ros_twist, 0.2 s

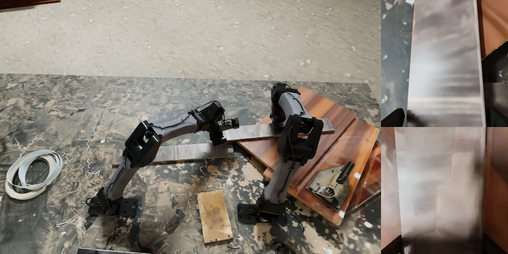R 383 -440 67, -8 -40 -91, -99 -10 13, 79. L 346 -165 52, 12 -61 -78, -99 -13 -6, 92. Camera -116 -23 897, 51 2 -86, 4 -100 0

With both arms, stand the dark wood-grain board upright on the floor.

right_twist: {linear: {x: 0.000, y: 0.000, z: 0.002}, angular: {x: 0.00, y: 0.00, z: 0.00}}
right_gripper: {position: 0.055}
left_twist: {linear: {x: 0.016, y: -0.008, z: -0.015}, angular: {x: -0.09, y: 0.43, z: -0.02}}
left_gripper: {position: 0.092}
